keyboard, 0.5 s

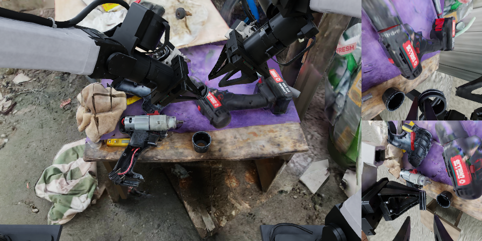R 79 379 398, -65 76 0, 76 65 0, 28. L 32 425 393, 75 65 15, 65 -76 2, 6. Camera 542, 0 80 60, 100 0 0

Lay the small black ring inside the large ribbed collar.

R> a10 f12 s1 x1 L> x6
